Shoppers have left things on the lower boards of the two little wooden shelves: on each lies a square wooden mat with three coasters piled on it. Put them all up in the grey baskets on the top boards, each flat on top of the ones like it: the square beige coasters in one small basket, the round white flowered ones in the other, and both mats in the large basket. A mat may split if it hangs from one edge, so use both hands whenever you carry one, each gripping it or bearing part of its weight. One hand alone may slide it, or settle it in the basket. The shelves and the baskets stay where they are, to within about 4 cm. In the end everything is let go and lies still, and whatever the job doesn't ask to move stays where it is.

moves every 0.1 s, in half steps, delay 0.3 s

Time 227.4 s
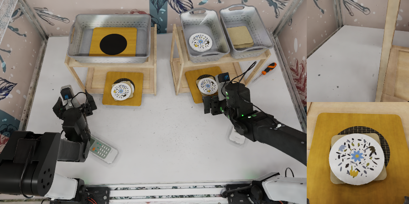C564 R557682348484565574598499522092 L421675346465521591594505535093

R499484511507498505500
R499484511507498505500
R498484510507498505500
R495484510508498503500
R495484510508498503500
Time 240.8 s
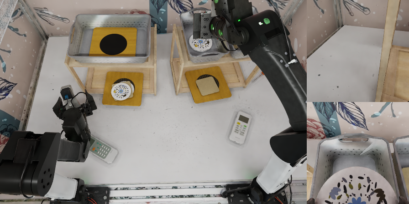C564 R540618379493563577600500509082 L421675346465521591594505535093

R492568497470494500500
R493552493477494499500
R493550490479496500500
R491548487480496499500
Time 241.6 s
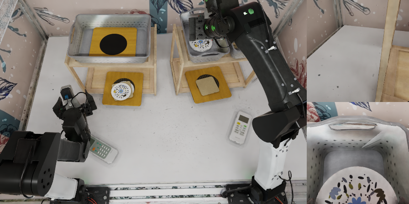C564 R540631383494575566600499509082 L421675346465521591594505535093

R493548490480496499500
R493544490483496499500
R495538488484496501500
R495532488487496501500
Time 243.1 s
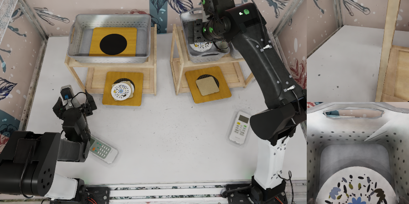C564 R539636383494579561600500510082 L421675346465521591594505535093

R497516497
R497512497
R497512497
R497512497
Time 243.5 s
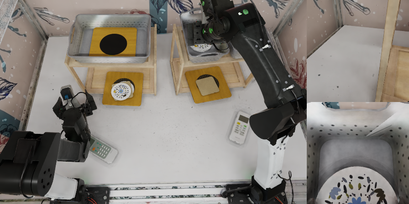C564 R539637382493581559599500511082 L421675346465521591594505535093

R497512497
R497512497
R497512497
R497512497
R497512497
R497512497
R497512497
R497504497496498498514
R497496497496498498507
R499464496507498499505
R503446492516500499500
R506410486528500501500
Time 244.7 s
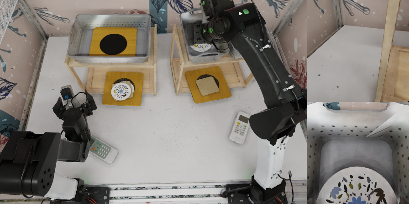C564 R539636382493580559599501511086 L421675346465521591594505535093

R511378485540502502500
R516370458545502502500
R519372437547502504500
R521392430542502502500
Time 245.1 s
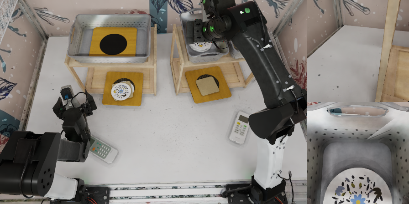C564 R539635382492579560599501511089 L421675346465521591594505535093

R520400436542502505500
R520418436539504505500
R524434428535504503500
R517436453531504504500
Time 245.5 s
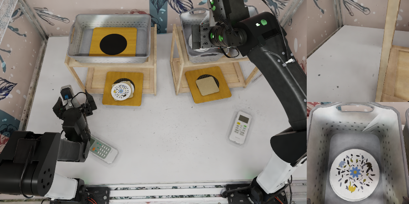C564 R541625371491572569599500512089 L421675346465521591594505535093

R518434451532504506500
R521438446532506506500
R525452423528506504500
R521444446527506506500
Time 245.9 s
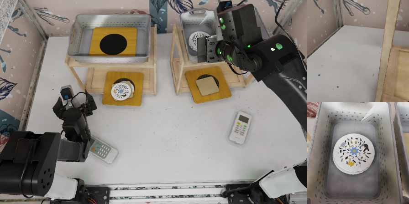C564 R543622359490566574599499514089 L421675346465521591594505535093

R528460453526506508504
R533488456525506507500
R534514445520506504500
R529518460519504507500
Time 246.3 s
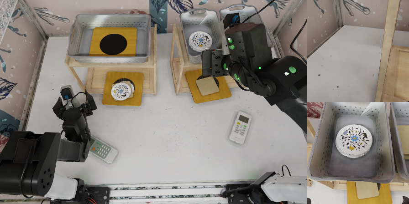C564 R545620349489562578599499515089 L421675346465521591594505535093

R526520484518502508500
R527534497515502508500
R515512505515500508500
R511512506515498508500
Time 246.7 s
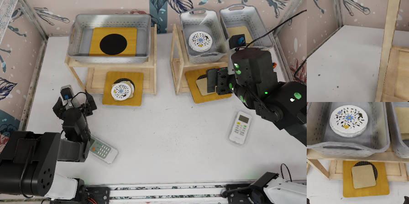C564 R549630340489561578599497516092 L421675346465521591594505535093

R510514508517494509500
R517536507512494508500
R511516506514494506500
R505514509514494506500
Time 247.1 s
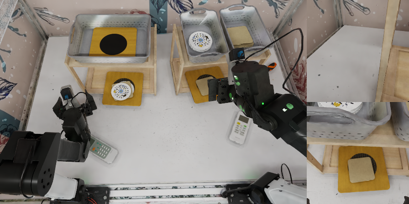C564 R552640339490562577599498515092 L421675346465521591594505535093

R504516510515492508500
R514538509512492508500
R508518509512494505500
R501516516515494505500
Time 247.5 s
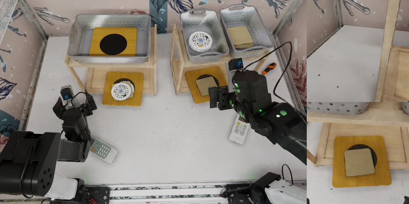C564 R555651338488565575599498517092 L421675346465521591594505535093

R497516524517492507500
R503540527514492506500
R501552537511494503500
R492546548514494504500
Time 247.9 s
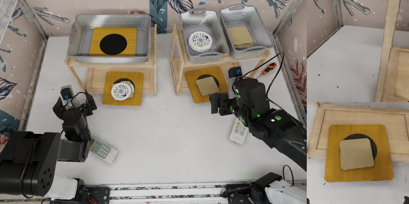C564 R558661338487566574598499518092 L421675346465521591594505535093

R485530552518494505500
R488504546521496505500
R488492546521496505500
R489488545521498505500
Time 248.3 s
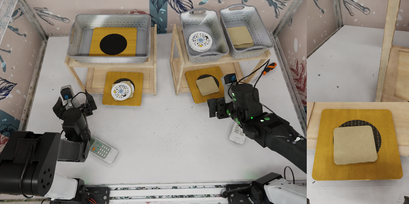C564 R559675340486569570598500520092 L421675346465521591594505535093

R491494541517498504500
R491494535515498502500
R493490531515498502500
R494488529515498502500
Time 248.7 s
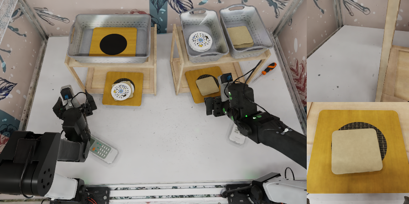C564 R558680345484568572598501521092 L421675346465521591594505535093

R494488527514500504500
R496490525513500502500
R496490525513500502500
R498486521513500502500
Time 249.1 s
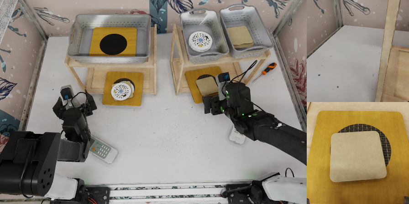C564 R557683347483567573598501522092 L421675346465521591594505535093

R498480518513500502500
R498476515513500502500
R499478514513500502500
R499478514511500501500
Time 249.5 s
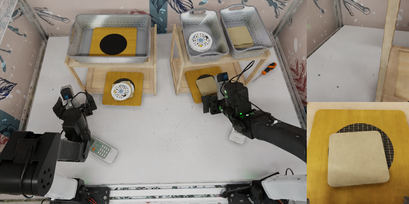C564 R557685349483567572598501522092 L421675346465521591594505535093

R499480514511500501500
R499480511511500501500
R499480511511500501500
R499480511511500501500
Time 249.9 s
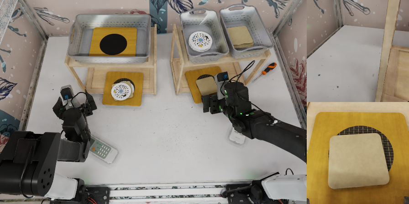C564 R557684349483566573598501522092 L421675346465521591594505535093

R499482511511500501500
R499482511510500499500
R501484510508500500500
R502486509507500499500
R500484508507500499500
R500486508507500499500
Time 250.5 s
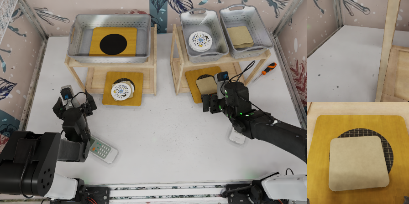C564 R557684350483565574598501522092 L421675346465521591594505535093

R500486508507500499500
R501486507507500499500
R500486508508500500500
R500486508508500500500
R501486507506500500500
R501488507
R501488507
R501488507
R501488507
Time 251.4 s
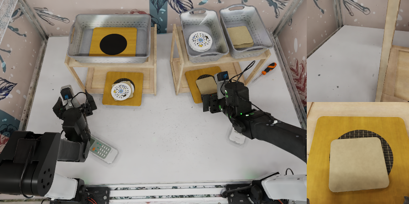C564 R557683350483564575598501522092 L421675346465521591594505535093

R500488506
R500488506
R500488506
R500488506
R494496529506496500500
R489504548506494500500
R487504555506492500500
R484494554508492503500
R483484550512490505500
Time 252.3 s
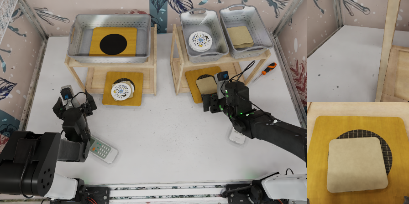C564 R557685351483565574597500522092 L421675346465521591594505535093

R483486547512492505500
R484488542511492503500
R484486536510494502500
R487486530508496503500
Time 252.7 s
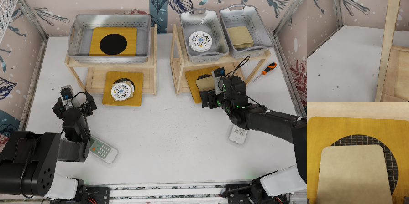C564 R557688357481566573597500525092 L421675346465521591594505535093

R489490524507496502500
R492496521506498503500
R492502518
R493504517
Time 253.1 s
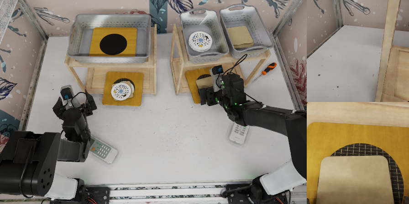C564 R555689360479565573596500527092 L421675346465521591594505535093

R494504511
R497504506
R498504504
R497504503
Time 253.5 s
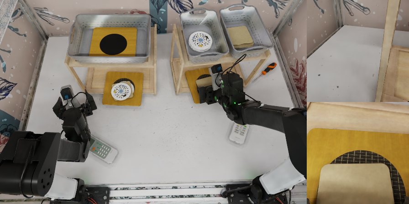C564 R555689363478562575596500528092 L421675346465521591594505535093

R497504503
R497504503
R497504503
R497504503
R499504501
R500504500
R499504499
R499504499
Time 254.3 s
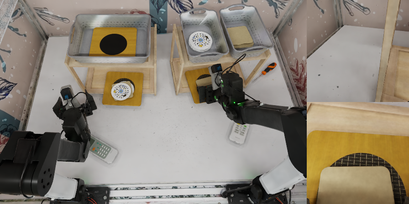C564 R554689363478562575596500528092 L421675346465521591594505535093

R500504497
R500504497
R500504497
R500504497
R500504497
R500504497
R500504497
R500504497
R500504497
R500504497
R500504497
R500504497
R500504497
R500504497499500499495
R500504497499500499495
R500504497499500499494
R500504497499500499494
R500504497499500499494
R500504497499500499494
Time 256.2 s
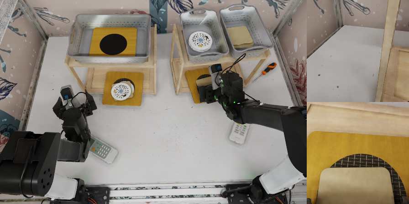C564 R554689364478562575596500528088 L421675346465521591594505535093

R500504497499500499494
R501504499499500499494
R501504499499500499494
R501504499499500499495
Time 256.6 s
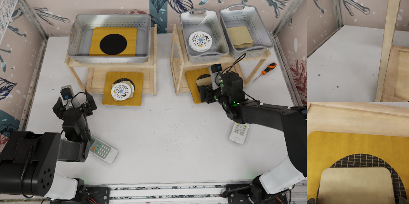C564 R554689364478562575596500528080 L421675346465521591594505535093

R501504499499500499495
R501490499499500499507
R501476499
R507470481
R512464462
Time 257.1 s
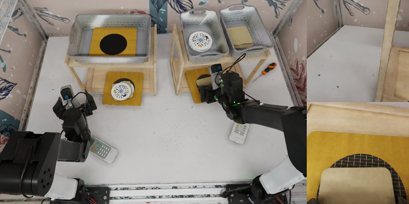C564 R554689364478562575596500528079 L421675346465521591594505535093

R520460439
R522456426507500502500
R527434419510500502500
R527412419512502505500
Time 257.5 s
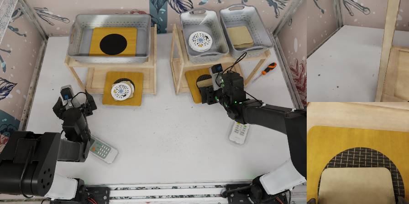C564 R555689360478565572596500528079 L421675346465521591594505535093

R530382435515504505500
R534370448514506504500
R538366468510510502500
R543356485510512502500
